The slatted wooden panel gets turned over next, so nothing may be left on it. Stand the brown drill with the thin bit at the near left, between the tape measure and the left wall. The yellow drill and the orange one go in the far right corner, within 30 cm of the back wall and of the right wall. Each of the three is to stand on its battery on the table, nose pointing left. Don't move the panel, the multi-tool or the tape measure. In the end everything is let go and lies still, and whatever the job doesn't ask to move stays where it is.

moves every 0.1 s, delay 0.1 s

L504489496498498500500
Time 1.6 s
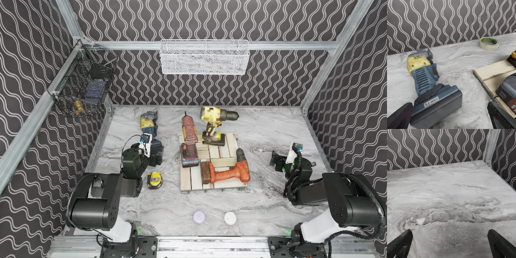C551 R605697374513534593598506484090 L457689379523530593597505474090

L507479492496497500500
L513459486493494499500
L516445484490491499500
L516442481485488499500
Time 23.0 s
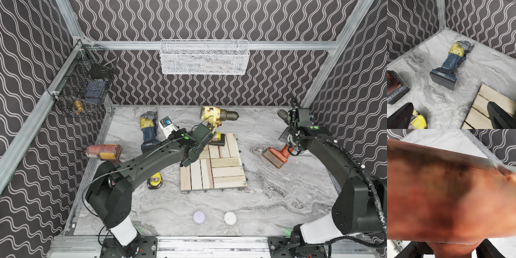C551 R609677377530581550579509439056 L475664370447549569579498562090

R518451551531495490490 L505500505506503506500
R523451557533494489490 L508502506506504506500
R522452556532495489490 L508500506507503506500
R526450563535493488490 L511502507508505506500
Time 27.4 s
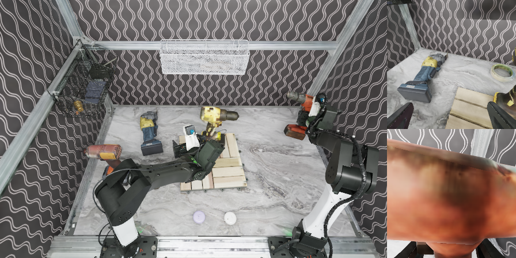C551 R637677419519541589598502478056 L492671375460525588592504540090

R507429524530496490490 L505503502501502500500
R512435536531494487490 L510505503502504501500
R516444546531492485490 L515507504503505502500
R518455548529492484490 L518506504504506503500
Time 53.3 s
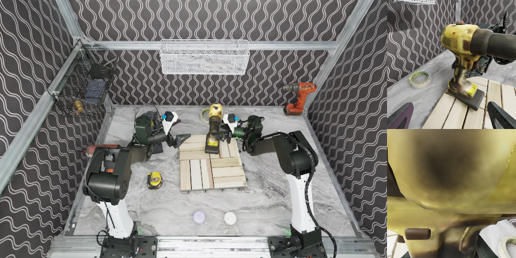C551 R523683399403503526526493596047 L494672389586516548549498413090

R549439516514515505490
R540439513516513505490
R535439511517512505490
R544438515518515504490
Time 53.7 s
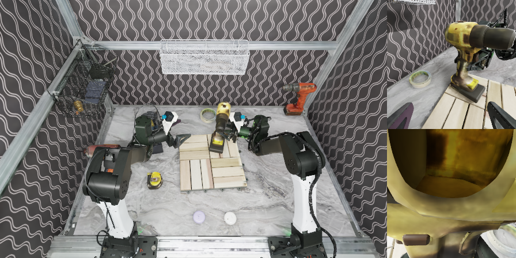C551 R530683401406505533533497594047 L494672389586516548549498413090

R540438513518513504490
R536439512518512504490
R545438516519516504490
R539438513520514504490
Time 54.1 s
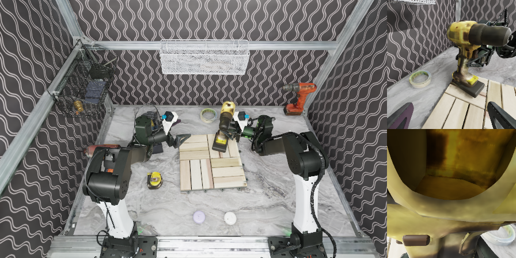C551 R535683403408506538538497592047 L494672389586516548549498413090

R535438511520512504490
R545437515520515504490
R541437513520514503490
R537437512520513503490
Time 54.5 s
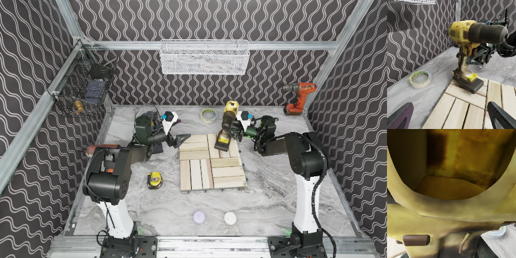C551 R539683404410506542542497591047 L494672389586516548549498413090

R532437510520511503490
R529437509520510503490
R541436512521514503490
R541436512521514503490
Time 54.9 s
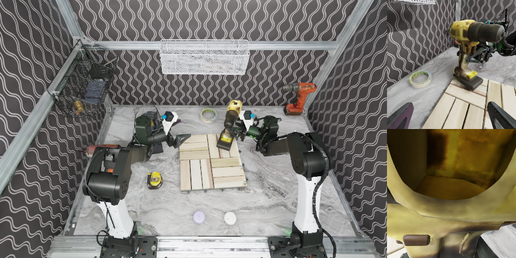C551 R542683406411506545545497589047 L494672389586516548549498413090

R540436512521514503490
R535436511521512503490
R543435513522516502490
R538435510522514502490
